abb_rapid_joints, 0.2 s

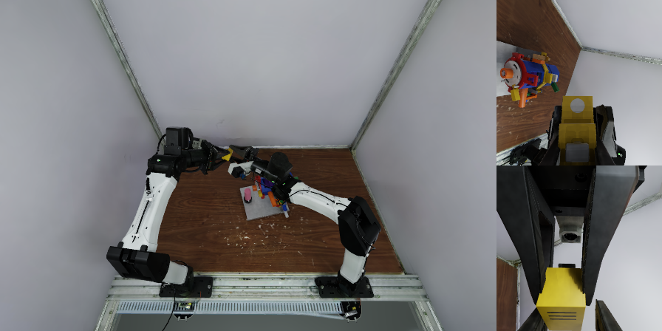R joints 42 106 81 37 -20 -62, 382 123 369, 45 87 18, 30 -34 89, 43. L joints -7 84 97 -50 43 -67, 358 144 379, 49 -75 -44, 30 -33 90, 28. Camera -130 49 910, 64 2 -77, 0 -100 -2
T_ROB_R: MoveAbsJ [42.3,106.1,80.6,37.4,-19.6,-61.8], vmax, fine, tool0;
T_ROB_R: g_MoveTo 43.4;
T_ROB_L: MoveAbsJ [-7.0,83.9,96.8,-49.9,43.2,-67.3], vmax, fine, tool0;
T_ROB_L: g_MoveTo 27.8;

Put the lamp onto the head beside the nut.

T_ROB_R: MoveAbsJ [42.6,107.4,81.5,36.7,-18.1,-61.2], vmax, fine, tool0;
T_ROB_R: g_MoveTo 44.1;
T_ROB_L: g_MoveTo 14.6;
